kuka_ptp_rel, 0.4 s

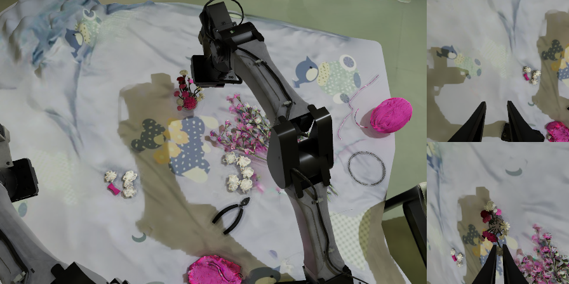R joints 19 136 130 -61 -12 16, 509 16 119, 27 32 -91, 13 -95 -29, 11. L joints 42 79 76 -67 10 26, 239 383 202, 34 9 -94, 25 -97 0, 36. Camera -27 33 886, 43 -3 -90, -8 -100 0

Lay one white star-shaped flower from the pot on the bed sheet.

R: PTP_REL {A1 9.93, A2 -3.68, A3 -12.40, A4 23.74, A5 12.18, A6 3.10}
R: GRIP(7.6)
L: GRIP(36.8)
